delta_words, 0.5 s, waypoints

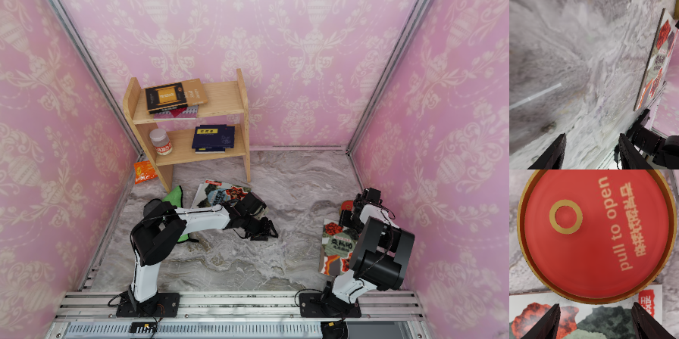R 392 856 406, 11 95 28, 93 0 -36, 63. L 60 840 350, 68 72 -13, 72 -69 -9, 52. Camera 885, 0 77 64, 100 0 0

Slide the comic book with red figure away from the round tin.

R right 15 up 31 near 53 tipnear 1 cw 31 tipleft 3 open 5 L right 0 open 1
